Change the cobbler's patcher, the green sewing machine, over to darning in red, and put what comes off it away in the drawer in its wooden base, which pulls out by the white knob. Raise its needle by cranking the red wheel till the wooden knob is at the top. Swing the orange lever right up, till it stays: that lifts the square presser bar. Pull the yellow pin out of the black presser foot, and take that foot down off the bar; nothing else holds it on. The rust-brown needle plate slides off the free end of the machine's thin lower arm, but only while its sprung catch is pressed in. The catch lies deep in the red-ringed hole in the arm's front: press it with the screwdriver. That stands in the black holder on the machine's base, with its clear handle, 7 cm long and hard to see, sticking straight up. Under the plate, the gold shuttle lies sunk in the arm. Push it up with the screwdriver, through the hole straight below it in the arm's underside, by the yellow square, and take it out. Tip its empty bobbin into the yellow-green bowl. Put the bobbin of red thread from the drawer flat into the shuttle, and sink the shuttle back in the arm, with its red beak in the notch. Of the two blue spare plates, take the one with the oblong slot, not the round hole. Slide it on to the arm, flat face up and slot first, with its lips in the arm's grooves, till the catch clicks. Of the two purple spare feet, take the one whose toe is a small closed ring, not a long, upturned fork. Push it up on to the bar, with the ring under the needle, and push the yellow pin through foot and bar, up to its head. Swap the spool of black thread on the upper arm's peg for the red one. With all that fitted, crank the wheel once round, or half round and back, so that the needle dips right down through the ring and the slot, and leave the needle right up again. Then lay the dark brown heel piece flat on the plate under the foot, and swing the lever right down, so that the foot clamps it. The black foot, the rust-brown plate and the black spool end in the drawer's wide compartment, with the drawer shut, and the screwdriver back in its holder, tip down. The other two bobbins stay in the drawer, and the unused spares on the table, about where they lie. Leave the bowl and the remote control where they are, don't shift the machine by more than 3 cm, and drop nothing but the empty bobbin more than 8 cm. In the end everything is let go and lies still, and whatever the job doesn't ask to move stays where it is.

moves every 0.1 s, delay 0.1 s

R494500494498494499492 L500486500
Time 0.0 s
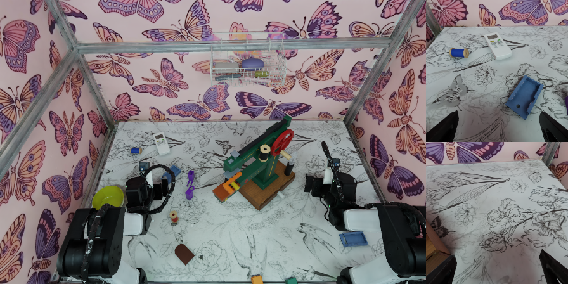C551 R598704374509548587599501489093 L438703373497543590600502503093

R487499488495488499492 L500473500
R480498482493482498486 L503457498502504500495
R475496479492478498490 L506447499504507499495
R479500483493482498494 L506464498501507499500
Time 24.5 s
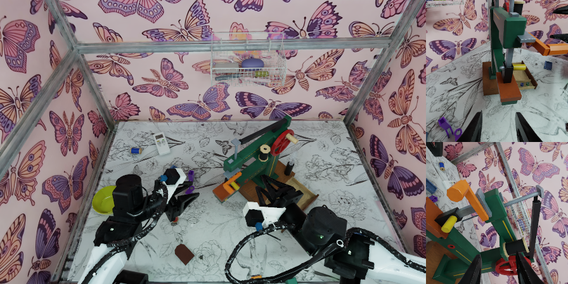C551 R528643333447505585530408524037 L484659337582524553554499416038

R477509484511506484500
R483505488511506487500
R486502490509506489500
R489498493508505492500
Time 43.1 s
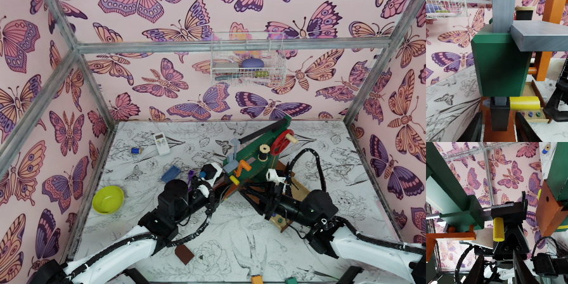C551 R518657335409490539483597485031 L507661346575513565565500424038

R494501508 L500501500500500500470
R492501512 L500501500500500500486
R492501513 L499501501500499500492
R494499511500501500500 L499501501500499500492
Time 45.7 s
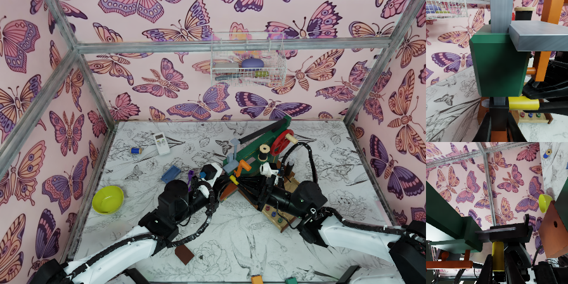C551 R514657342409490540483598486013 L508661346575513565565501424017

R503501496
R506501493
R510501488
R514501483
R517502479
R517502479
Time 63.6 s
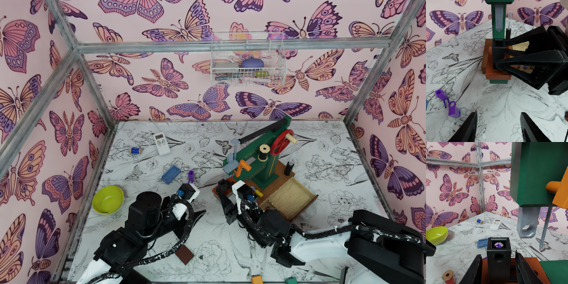C551 R504667343439493579579502561036 L487669329568543559565501424050

hold
hold
hold
R500500500500500501474
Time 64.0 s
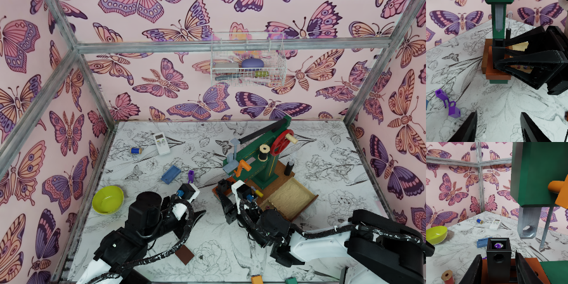C551 R504667343439494579579502561036 L487669329568543560565501424050

R500500500500500501474
R500499500500500501486
R501499500500500501489
R501499500500500501489
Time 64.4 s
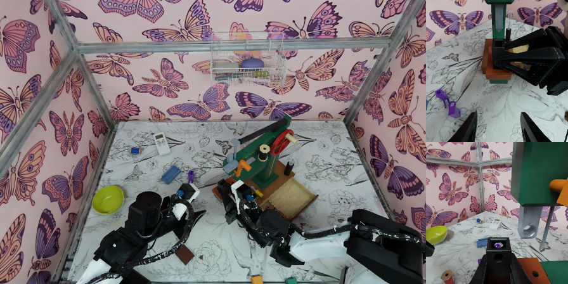C551 R504667343439494579579502561022 L487669329568543560565501424050

R501499500500500501489
R507497491
R513496482
R520496475
R525496471
R533501477495503502490
R541508484490506502490
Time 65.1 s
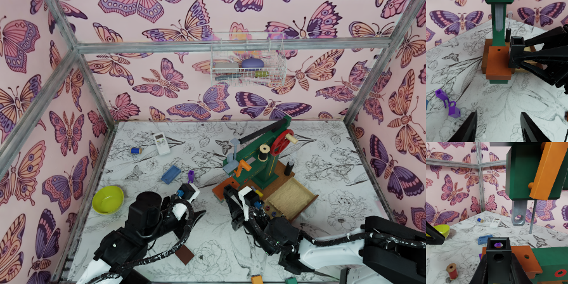C551 R508666338439493579579502561022 L487669329568543560565501424050

R535511491489506502490
R535517498486507502490
R536526502483507501490
R535529503483507500490
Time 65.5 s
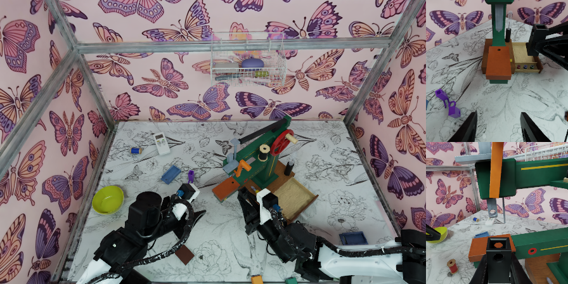C551 R519664335444495583582510556022 L487669329568543560565501424050

R538531507481508502490
R537535509479509502490
R530534507482507501490
R528536506480506501490
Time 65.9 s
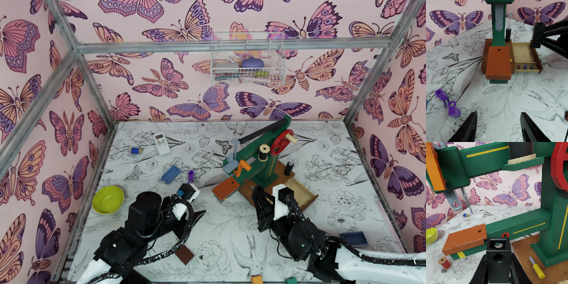C551 R532669338454507588587524544022 L487669329568543559565501424050

R528539507478506501490
R532540508475508502490
R530538507474508504490
R525535505473507505490
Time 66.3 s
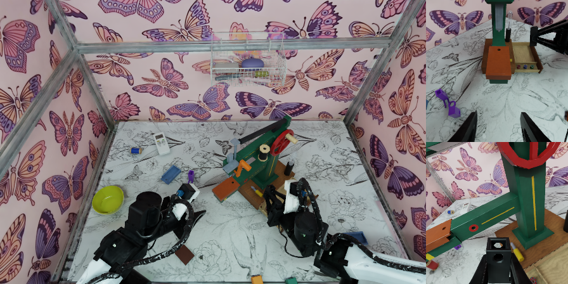C551 R541676342462520591590532530022 L487669329568543559565501424050

R522530504473507506490
R519525502474507507490
R517524500474507507490
R515523498476507506490
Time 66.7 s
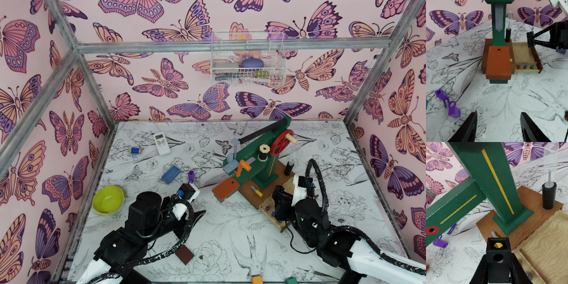C551 R551685346472542586590542508022 L487669329568543559565501424050

R513522497478506505490
R510521495480506504490
R509519495481505504490
R509516495481506504490
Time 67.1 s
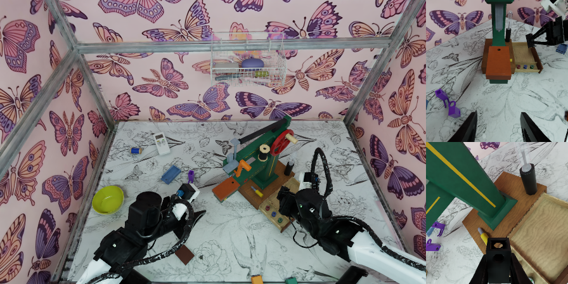C551 R555689348477555580588547493022 L487669329568543559565501424050

R511516496480507505490
R509515495481507504490
R508515493482507504490
R507515492481507504490
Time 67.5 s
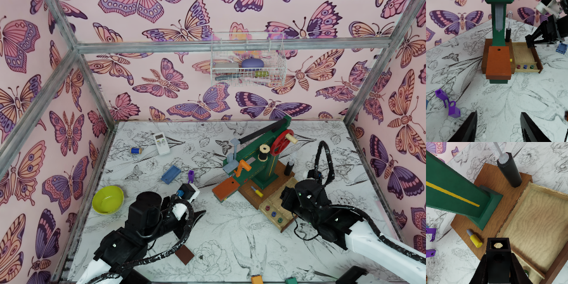C551 R559693349482568571584548476022 L487669329568543559565501424050

R509515492479508504490
R509514493479509503490
R508514491479508503490
R507514489480508503490
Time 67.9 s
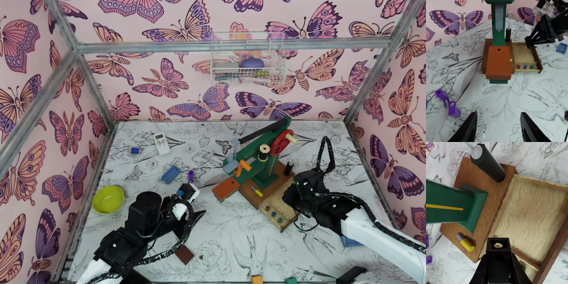C551 R562696350486578560580545460022 L487669329568543559565501424050

R507514488481508503490
R507515489479509502490
R508516489477510502490
R508517490475511502490
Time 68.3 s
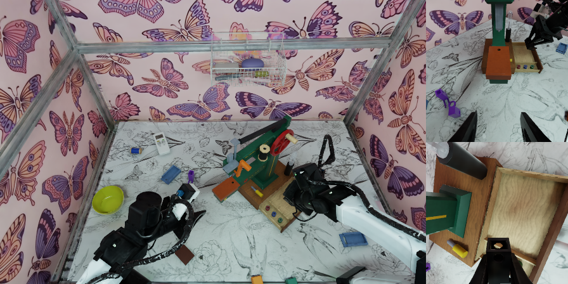C551 R564698350489587548574540445022 L487669329568543559565501424050

R508518487474512502490
R507519485474511502490
R506519484477509502490
R505515482481506501490
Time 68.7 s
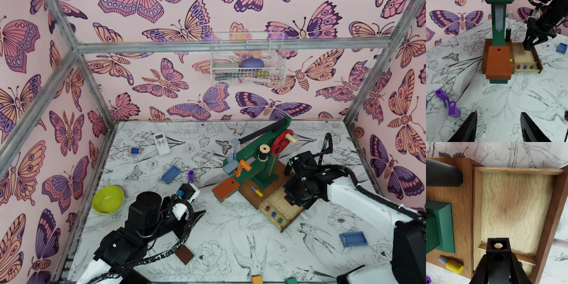C551 R566702352492594534566530432022 L487669329568543559565501424050

R503513482486504501490
R501511483490502500490
R501511485492501500490
R501512486493501500490
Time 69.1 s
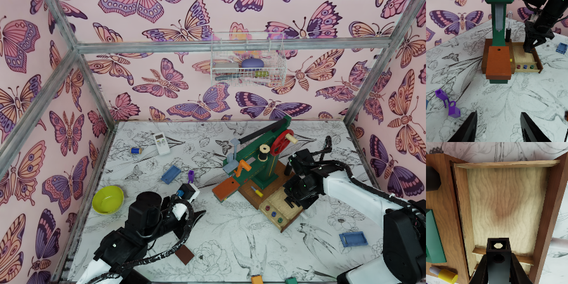C551 R566706352492597524562523425022 L487669329568543559565501424050

R501514486493500500490
R501514487493500500490
R501513486493500500490
R502511484493500499490
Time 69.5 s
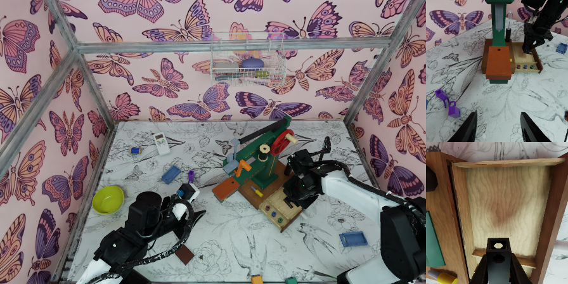C551 R566707352492597523562523425022 L487669329568543559565501424050

R503509484494500499490
R503509484494500499490
R503509484494500499490
R502507485494500499490
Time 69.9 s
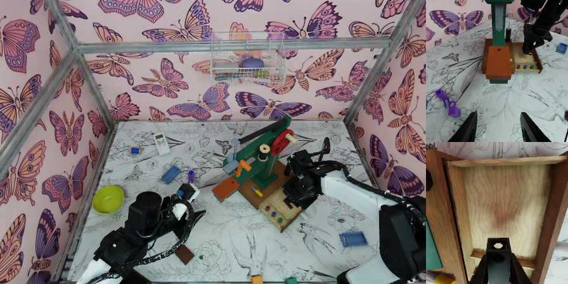C551 R566708351492597522561522424022 L487669329568543559565501424050

R501504489495500500490
R501502492497500500490
R501501494
R501501496
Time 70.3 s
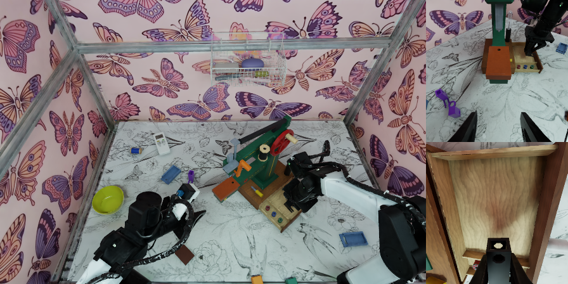C551 R567710349493598518561519423022 L487669329568543559565501424050

hold
R500498501
R499498501
R499498501
R500498501
R500498501
R500498501
R500498501
hold
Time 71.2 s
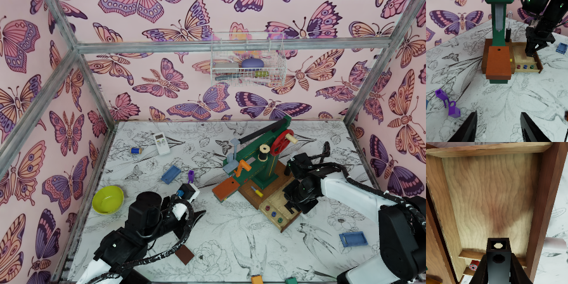C551 R567710348493598517561518423022 L487669329568543559565501424050

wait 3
R498506500
R497511499500499499490
R498512499
R497513500
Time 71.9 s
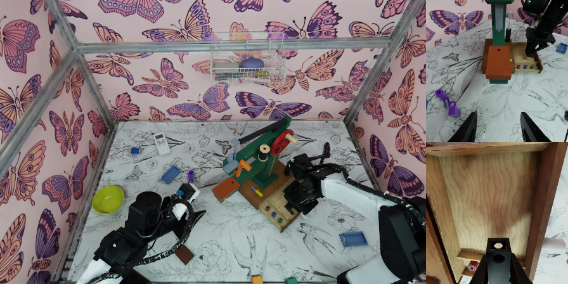C551 R567711347493598517561518423022 L487669329568543559565501424050

R497513502
R496514501501500498490
R497513501
R496513500
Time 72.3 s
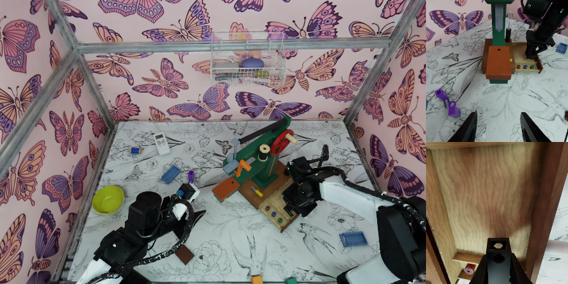C551 R566713346492598518562519424022 L487669329568543559565501424050

R497512499
R497511499
R499509500
R500507502
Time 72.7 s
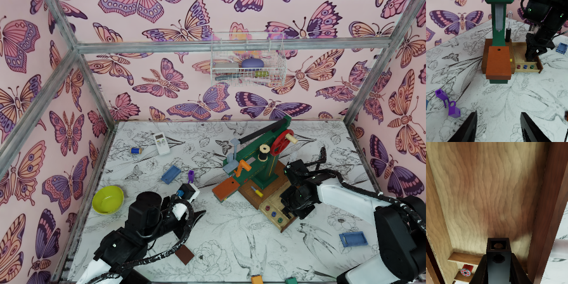C551 R564714345492598518562519424022 L487669329568543559565501424050

R501507502
R501507502
R501507501
R501506501
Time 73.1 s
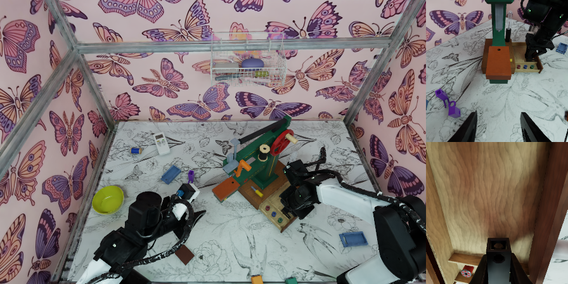C551 R564715346493598519562519424022 L487669329568543559565501424050

R501504501
hold
hold
hold
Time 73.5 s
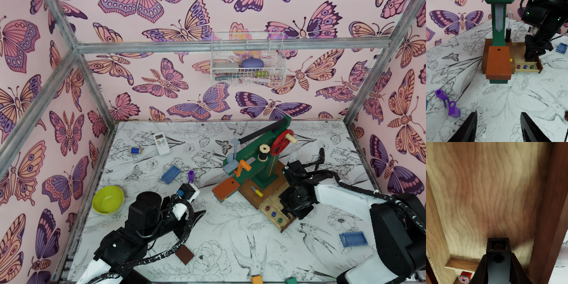C551 R565716346494598518562518424022 L487669329568543559565501424050

hold
hold
R500500499500500500514
R500500499500500500509
R500500499500500500506
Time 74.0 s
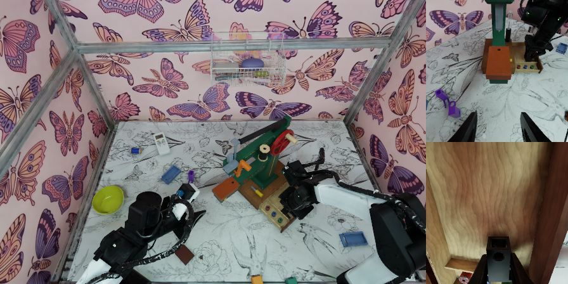C551 R565716346494598518562518424028 L487669329568543559565501424050

hold
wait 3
R501485501
R502472501
R503463503500503504500
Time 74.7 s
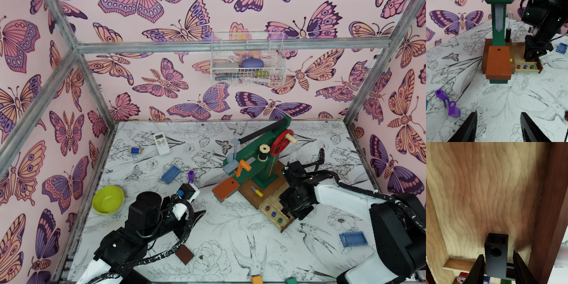C551 R565716345495598517562517423031 L487669329568543559565501424050

R502457506500506508500
R501467504498508511500
R501478500496509512500
R499484499495510515500
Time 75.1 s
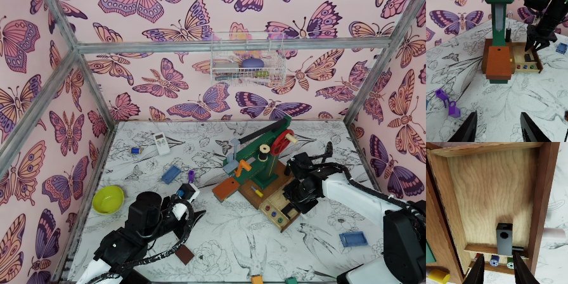C551 R566707347491598519557520420031 L487669329568543559565501424050

R498482502496511518500
R497478506497512519504
R496477508498511518500
R495476509499510518500
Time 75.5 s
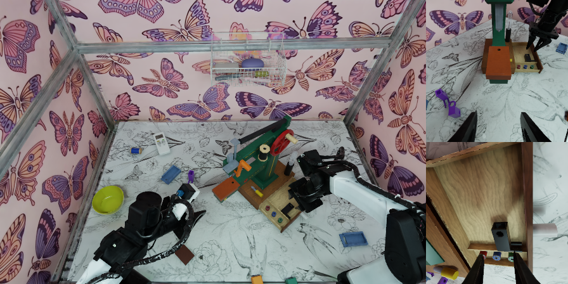C551 R568706347482597515544522413033 L487669329568543559565501424050

R496476509499510518500
R499473512498512520500
R500469515498513522500
R502467519497514523506
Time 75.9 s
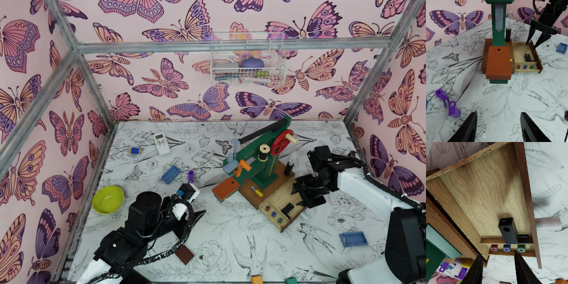C551 R569703349472595515531524408034 L487669329568543559565501424050

R503468519496514523506
R503472518495513522505
R503476517494512521500
R502478516494510519500
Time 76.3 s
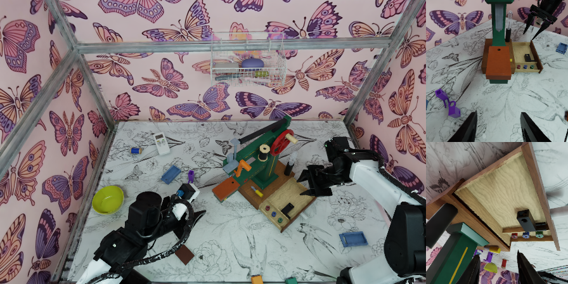C551 R573695357457588520508526404040 L487669329568543559565501424050

R502478517495509518500
R504475523494510519500
R507473528493512521500
R503477522494509517500
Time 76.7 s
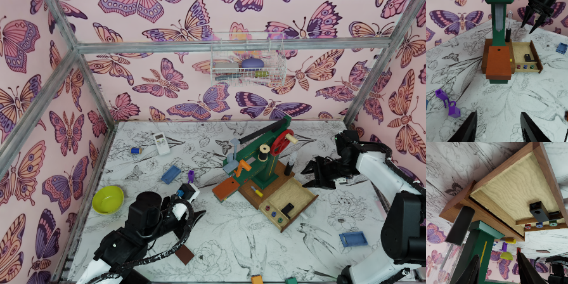C551 R576691363448583521493521402041 L487669329568543559565501424050

R499478519493508518500
R494478516493507518500
R495477518493507518500
R493476519493507518500
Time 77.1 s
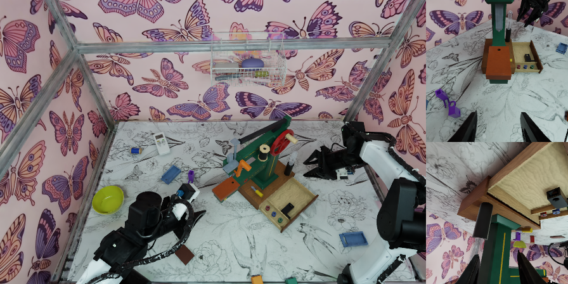C551 R578687371440577522481513403041 L487669329568543559565501424050

R490475518492507519500
R487476516493506518500
R487478512493505517500
R489482506495503514500
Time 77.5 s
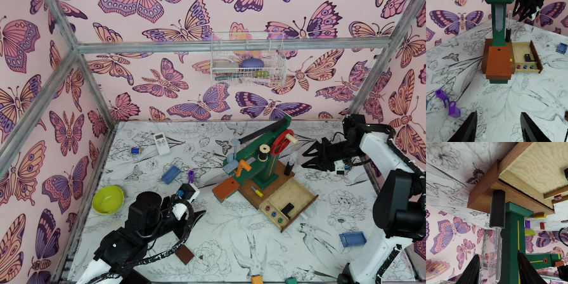C551 R576683377433571522473505404041 L487669329568543559565501424050

R492485503497501511500
R494488500498500508500
R495488500499500507500
R496489501499500507500
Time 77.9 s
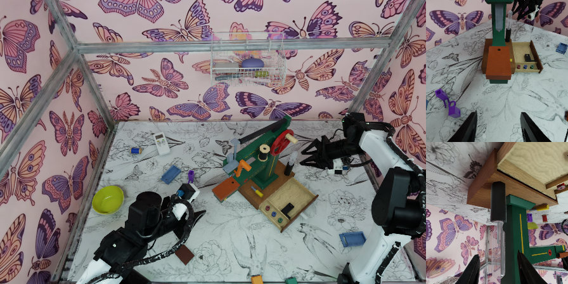C551 R575682378430568522471501404041 L487669329568543559565501424050

R496489501500500506500
R497491501500499505500
R498494500500499504500
R499497500
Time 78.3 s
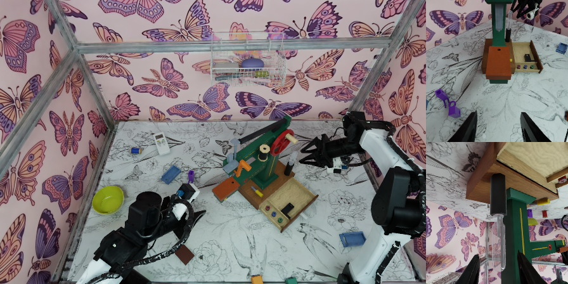C551 R574680379428566522471500404041 L487669329568543559565501424050

hold
hold
hold
hold
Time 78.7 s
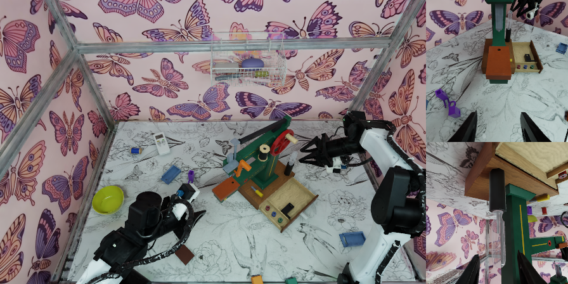C551 R574679379426564521471498404041 L487669329568543559565501424050

hold
hold
R496506502
R491510503
R491510502
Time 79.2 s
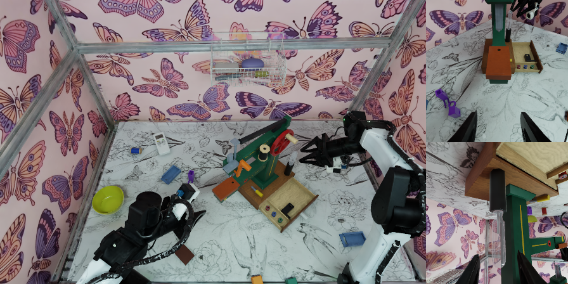C551 R574679379426564522471499404041 L487669329568543559565501424050

R489513502
R488514502
R488514502
R491512502
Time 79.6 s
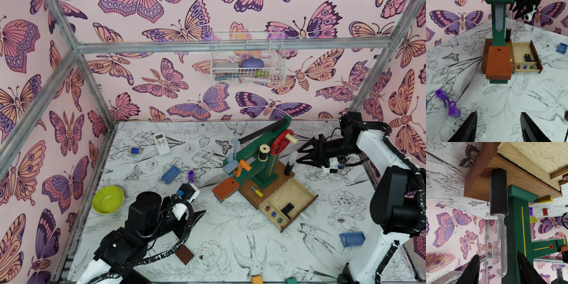C551 R571681379426564521472499404041 L487669329568543559565501424050

R492511502
R492512502
R491513502
R491513502
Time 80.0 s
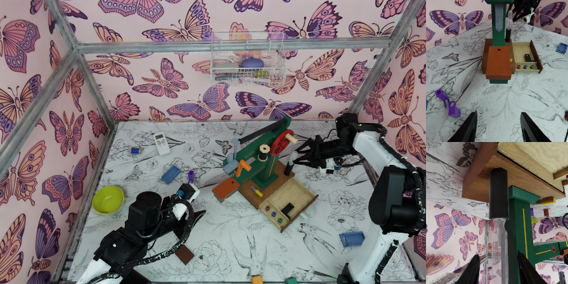C551 R569682380426563521472499404041 L487669329568543559565501424050

R494511502
R496510501
R497508500
R498508499
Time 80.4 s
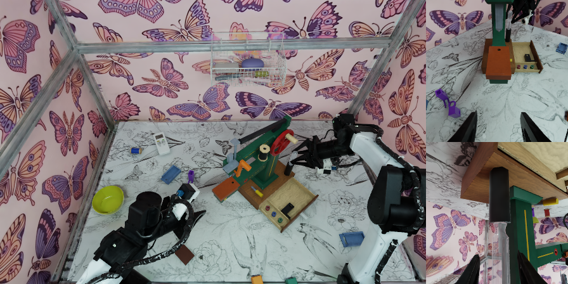C551 R568684381425563522472499404041 L487669329568543559565501424050

R498508499
R498508499
R498507499
R499505500
